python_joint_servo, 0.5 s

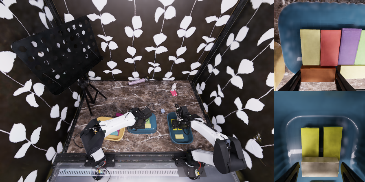R joints 11 74 38 -42 2 11, 230 -268 35, 21 0 -98, -1 -100 0, 73. L joints -54 95 72 -58 -9 -53, 210 53 87, 19 -2 -98, -1 -100 2, 61. Camera -101 71 899, 62 -2 -78, -1 -100 2
right.servo_j([0.184, 1.293, 0.670, -0.731, 0.043, 0.183])
right.gripper.move(0.073)
left.servo_j([-0.946, 1.661, 1.249, -1.007, -0.162, -0.932])
left.gripper.move(0.061)

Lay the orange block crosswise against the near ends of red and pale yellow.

right.servo_j([0.182, 1.296, 0.670, -0.733, 0.043, 0.183])
right.gripper.move(0.052)
left.servo_j([-0.948, 1.657, 1.247, -1.005, -0.168, -0.934])
left.gripper.move(0.076)
